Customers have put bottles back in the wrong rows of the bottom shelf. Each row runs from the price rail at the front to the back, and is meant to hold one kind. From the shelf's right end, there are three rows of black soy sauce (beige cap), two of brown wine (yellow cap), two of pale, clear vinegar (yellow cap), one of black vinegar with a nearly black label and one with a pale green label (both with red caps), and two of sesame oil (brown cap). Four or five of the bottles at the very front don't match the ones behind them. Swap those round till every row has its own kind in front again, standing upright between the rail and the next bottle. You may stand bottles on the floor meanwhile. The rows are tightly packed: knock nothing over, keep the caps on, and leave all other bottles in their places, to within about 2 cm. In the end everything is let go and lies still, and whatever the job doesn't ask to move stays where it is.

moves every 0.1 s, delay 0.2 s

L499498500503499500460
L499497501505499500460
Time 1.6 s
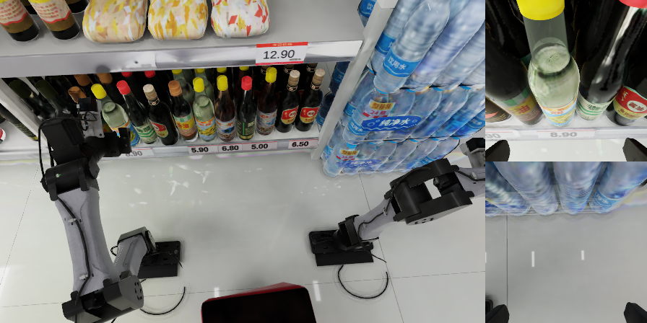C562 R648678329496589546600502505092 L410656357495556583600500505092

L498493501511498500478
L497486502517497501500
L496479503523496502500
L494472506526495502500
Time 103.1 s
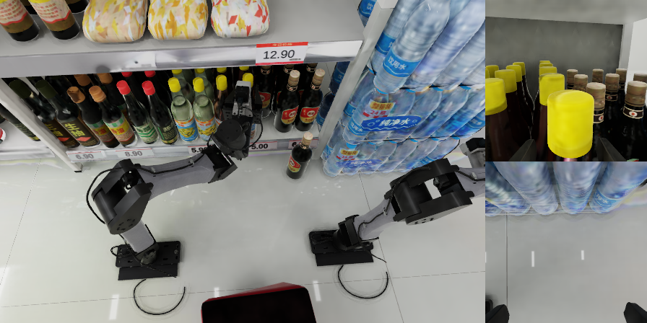C562 R648678329496589546600502506092 L504642386513480597599499486050

L498498465
L503501468499501501500
L509506468499503502500
L512509467499505502500
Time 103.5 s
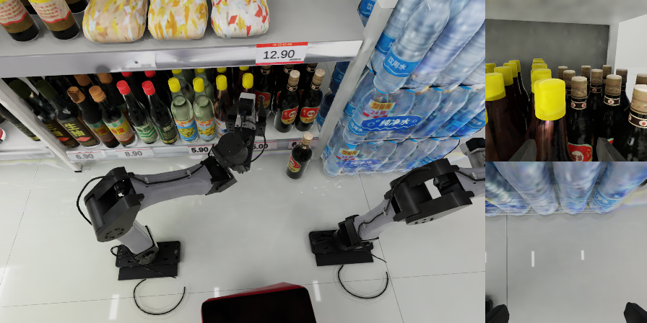C562 R648678329496589546600502506092 L506641375517481597599499483050

L521508466500509501500
L523507469501511500500
L525506471501512499500
L530509469501514499500
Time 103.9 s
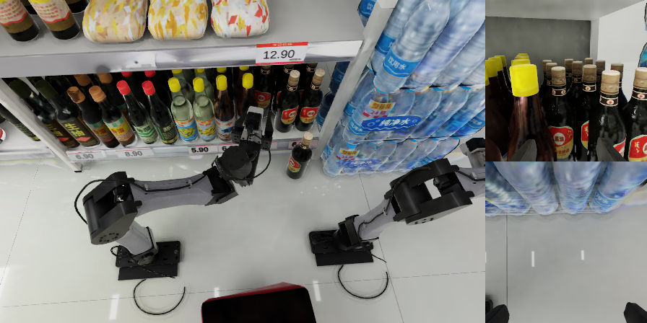C562 R648678329496589546600502506092 L512644366525483595597502475050

L535511468500517499500
L538514468500518499500
L539524470500518500500
L540532471499518500500
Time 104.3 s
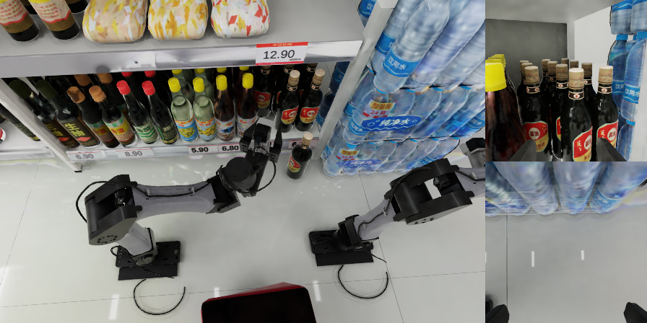C562 R648678329496589546600502506092 L520644357536482591593501463050

L539537472499517501500
L531539476499515500500
L523537481500511498500
L516535486500509498500
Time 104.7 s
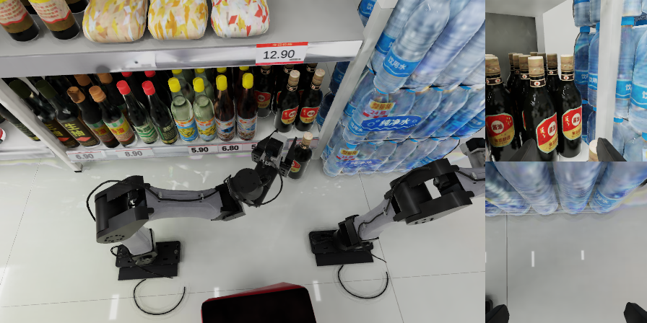C562 R648678329496589546600502506092 L530651350550483585586503450050

L513530487500507497500
L510522488499506497500
L508518489499505496500
L506517491499504497500
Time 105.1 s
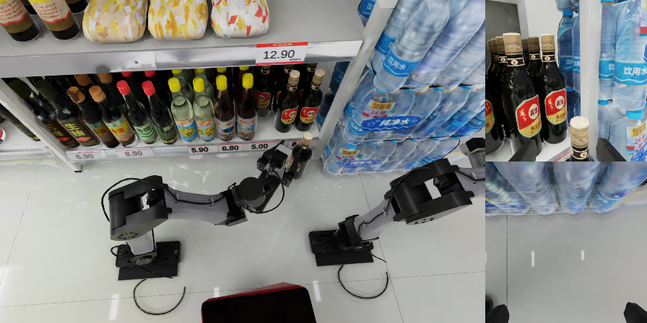C562 R648678329496589546600502506092 L534660347556484582583504444050

L505520492500503498500
L505521492500503499500
L505521492499503500500
L505520492499503500500
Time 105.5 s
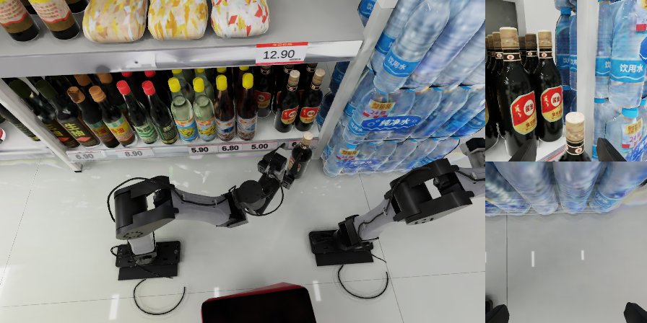C562 R648678329496589546600502506092 L535662347556483581582501443050

L505517492499503499500
L505516493499503500500
L504515493499503500500
L504513493499503500500
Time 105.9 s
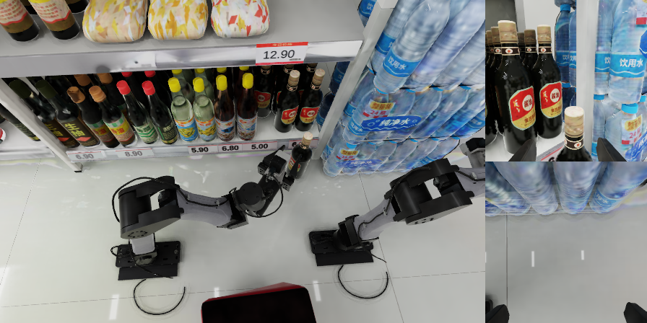C562 R648678329496589546600502506092 L535665347556482581582501443050

L504513493499503500500
L504513493499503500500
L504512494
L503507496
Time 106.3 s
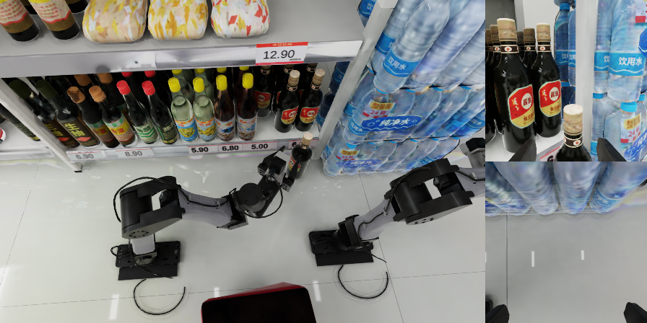C562 R648678329496589546600502506092 L535666346557482580582501442050

L501501498
hold
hold
hold
